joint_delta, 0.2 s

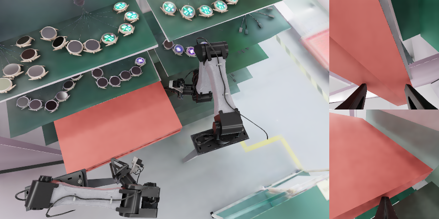R joints -9 172 53 80 -68 -52, 340 -204 65, 45 86 -24, 89 -39 24, 0. L joints -113 197 105 -88 -41 -64, 56 152 36, 91 42 0, -18 40 -90, 57. Camera -64 -68 950, 31 -10 -94, -30 -95 0

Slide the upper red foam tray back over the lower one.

R512527501554515533500 L459501497507432386535
